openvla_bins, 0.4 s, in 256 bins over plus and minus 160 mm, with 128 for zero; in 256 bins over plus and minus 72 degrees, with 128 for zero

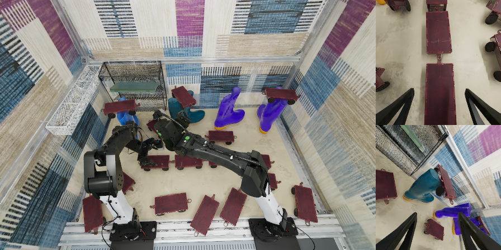R -47 -33 796, 6 -60 80, 63 -60 -49, 75. L -167 163 880, 60 50 62, 1 78 -63, 92. Camera 879, -2 -63 -78

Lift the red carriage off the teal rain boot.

128 127 127 129 128 128 203 128 127 127 128 128 128 255
